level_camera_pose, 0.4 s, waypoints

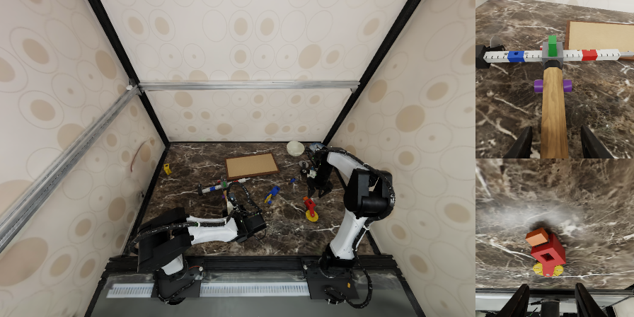R 388 720 351, -4 94 -34, 100 3 -4, 45. L -31 713 291, -23 54 81, 96 0 28, 50. Camera 799, 0 77 63, 100 0 0
R597680338496594466600503496045 L492678323477554581596500528050

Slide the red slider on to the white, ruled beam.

R598679339482593467592504460044 L491680322476554580596502528050
